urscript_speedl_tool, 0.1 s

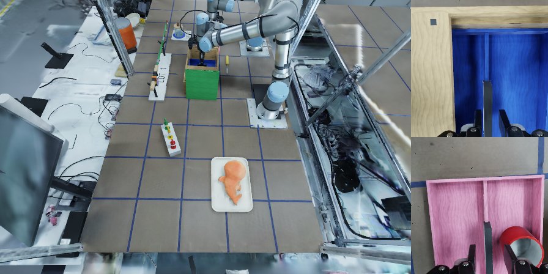R 68 920 1476, 0 100 0, -5 0 -100, 32. L 2 889 1126, 0 100 0, 4 0 100, 22. Camera 1014, 3 87 48, 100 -3 0

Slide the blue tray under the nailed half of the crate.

speedl(in_tool([0.000, 0.000, 0.000, 0.00, 0.00, 0.00]), a=5) # right
rq_move(158) # right
speedl(in_tool([0.000, 0.039, -0.002, 0.04, 0.02, 0.00]), a=5) # left
rq_move(189) # left
